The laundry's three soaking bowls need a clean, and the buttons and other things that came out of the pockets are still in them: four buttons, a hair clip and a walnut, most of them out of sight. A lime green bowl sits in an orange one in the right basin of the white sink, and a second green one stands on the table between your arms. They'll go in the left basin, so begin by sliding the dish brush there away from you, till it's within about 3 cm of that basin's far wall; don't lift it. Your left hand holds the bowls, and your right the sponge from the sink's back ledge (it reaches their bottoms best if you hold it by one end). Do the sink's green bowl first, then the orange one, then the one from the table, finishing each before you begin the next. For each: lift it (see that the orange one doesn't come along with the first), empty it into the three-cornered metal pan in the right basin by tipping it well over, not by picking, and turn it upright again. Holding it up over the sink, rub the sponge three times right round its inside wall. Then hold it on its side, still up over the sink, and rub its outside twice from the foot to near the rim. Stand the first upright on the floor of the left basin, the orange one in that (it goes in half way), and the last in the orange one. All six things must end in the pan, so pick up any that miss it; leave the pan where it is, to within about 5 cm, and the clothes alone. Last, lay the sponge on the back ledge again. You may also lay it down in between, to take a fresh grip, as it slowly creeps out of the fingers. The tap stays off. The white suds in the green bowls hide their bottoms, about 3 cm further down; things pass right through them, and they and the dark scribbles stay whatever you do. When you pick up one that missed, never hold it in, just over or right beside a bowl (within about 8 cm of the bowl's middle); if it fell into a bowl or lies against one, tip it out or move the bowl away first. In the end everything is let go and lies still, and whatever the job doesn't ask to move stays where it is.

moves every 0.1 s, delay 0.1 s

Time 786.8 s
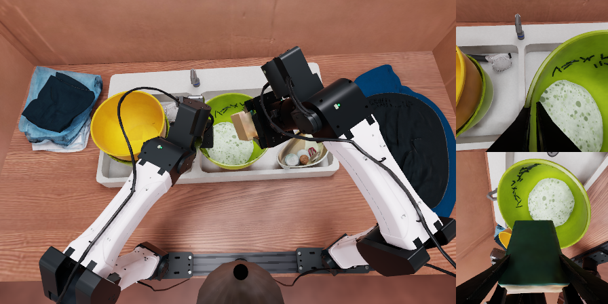C567 R509636322454583531533549419055 L476661337504572570600498496005

hold
R498512508498501498490 L499497501503499504496
R495524517497501495490 L499494501506499507496
R495530519496502493490 L499492501508499509496
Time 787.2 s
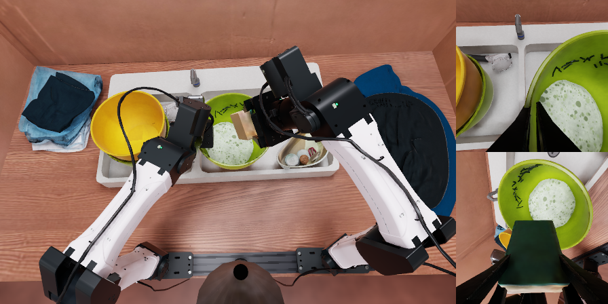C567 R508637323454583531533548419055 L476661337503571570600499497005

R497535521496502492490 L499491500509500511496
R498535521497502491490 L498491499509500512496
R499535519496502491490 L497492499509499513496
R503540521495502489490 L497494499506499510496
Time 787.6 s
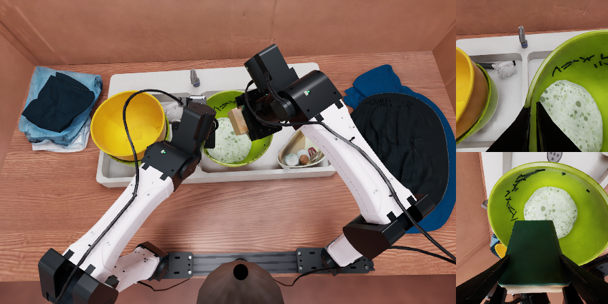C567 R506645330460587530534544417055 L476659337499566575600504497005

R506540523494503489490 L496497500504499508496
R508530520496502491490 L497498500502500506496
R522518516495501492490 L499499499502500505496
R537508514494501492490 L499499499501500504496
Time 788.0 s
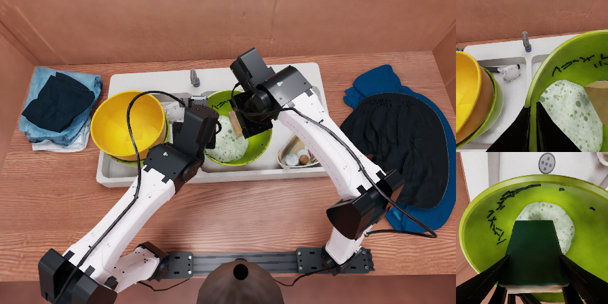C567 R505659336470592524536534413055 L475658337495563578599510498005

R537503512495501494490 L500499499501500504496
R522506494492499496490 L500499499501501503496
R510510473486498496490
R506509469485498497490
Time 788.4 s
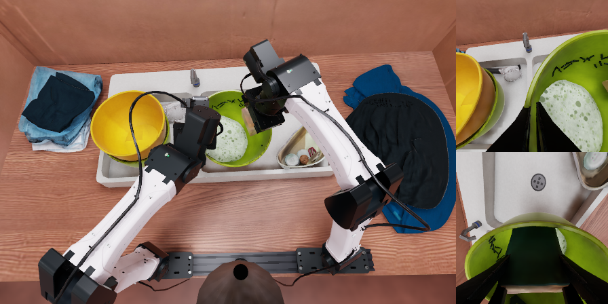C567 R514661337477596517536524410055 L476658337494562578599513497005

R496509466483498502490 L498498501
R485509463482497506490 L497497502
R484508466483498507490 L497498502
R474508467483497512490 L497498502
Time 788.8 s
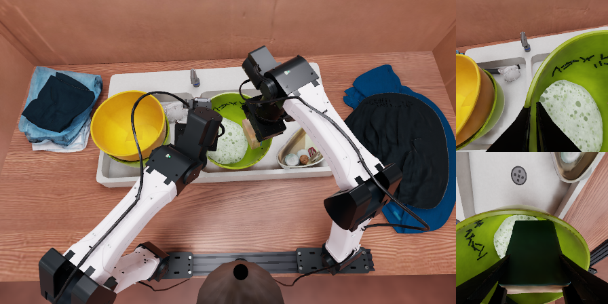C567 R513662329477597505539514409055 L476658337494562578599514496005

R467509469483497516490 L498499501
R470508472484498515490
R465505483489498517490
R460502493494498520490
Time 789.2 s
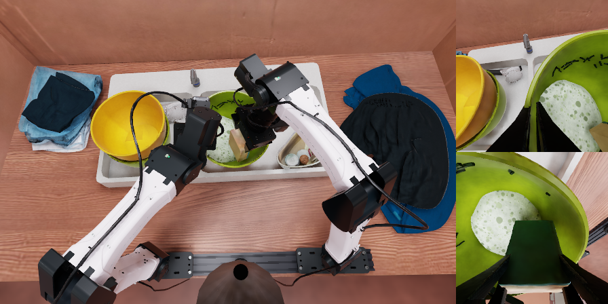C567 R504664323464593494540509409055 L475657337493561579599515497005

R467503494494498517490
R470502497497498515490 L502501500
R469501507501500515490 L502501500
R475502506501500512490
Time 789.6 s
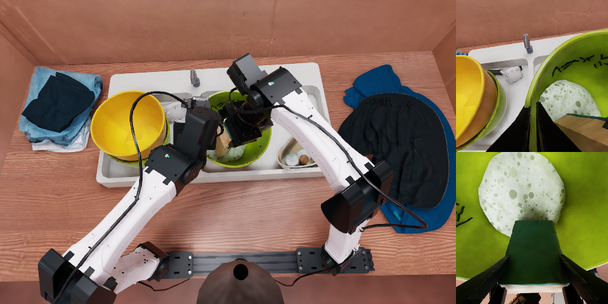C567 R492662327447585498539522411055 L475657337493561579599515497005

R488500511503501507490
R497498520507502505490 L502501500
R501498521508502503490 L502501499
R511497526510504498490 L504501499
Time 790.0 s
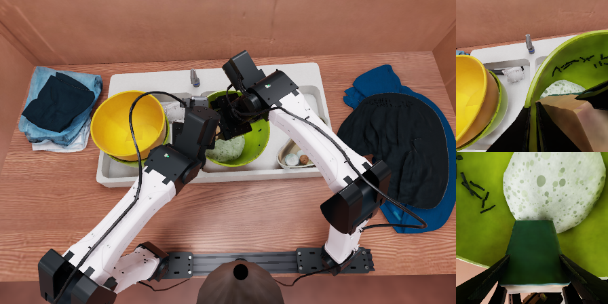C567 R486660333440580507535534413055 L474657338491561579599515499005

R519494534514506495490 L504503498
R520493537515506494490 L505503497
R534492542517509488490 L505503497
R547492547519512483490 L504504497
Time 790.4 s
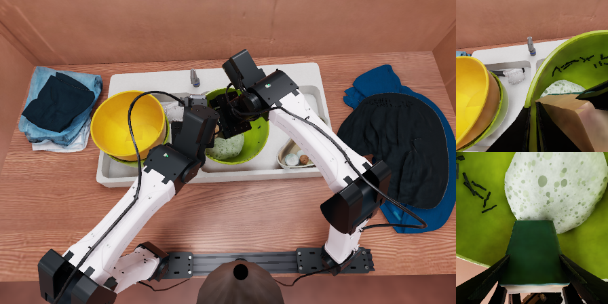C567 R486659334440580508537536414055 L474656338491560580599514501005

R549493548518513483490 L504504496497502500496
R552499531511510481490 L505501498
R550506512504507479490 L503500499
R545506509502506481490
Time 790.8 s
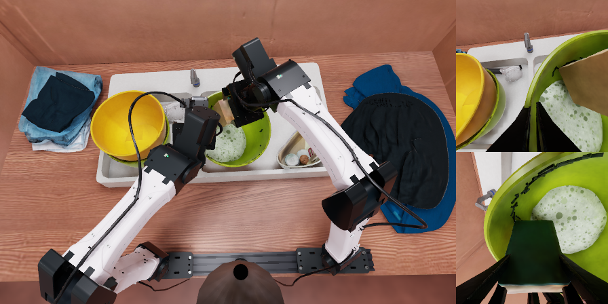C567 R498657343455586524535541416055 L476658337494562578599513498005

R546509503498506483490 L496498502
R546511494494504484490 L496498502
R542511491492503486490 L496498502
R528509482490502490490 L496498503
